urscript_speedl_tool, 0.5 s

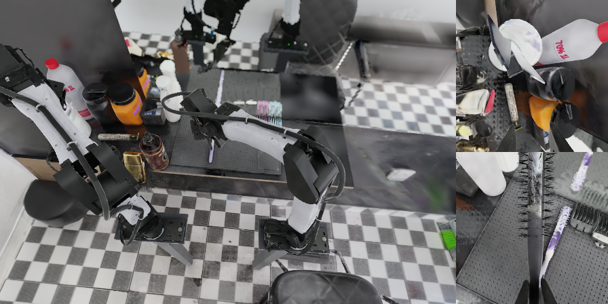R -64 692 487, -17 81 56, 95 -1 30, 8. L -473 551 460, -35 79 51, 16 -48 86, 28. Camera 831, 2 87 49, 100 -2 0

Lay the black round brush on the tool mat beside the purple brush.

speedl(in_tool([-0.049, 0.008, 0.051, -0.18, -0.40, 0.34]), a=5) # right
rq_move(255) # right
speedl(in_tool([0.064, -0.033, 0.079, 0.19, 0.35, -0.39]), a=5) # left
rq_move(179) # left
